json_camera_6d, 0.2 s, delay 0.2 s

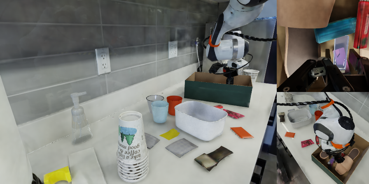R 526 12 980, 13 93 34, 51 -36 78, 35. Camera 373, -4 -95 -32
{"arm": {"position": [0.526, 0.012, 0.980], "rotation": [-0.852, -0.066, 0.520, 0.507, -0.357, 0.785], "gripper": 0.035}}

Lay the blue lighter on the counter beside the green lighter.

{"arm": {"position": [0.526, 0.013, 0.981], "rotation": [-0.852, -0.065, 0.520, 0.506, -0.357, 0.785], "gripper": 0.000}}
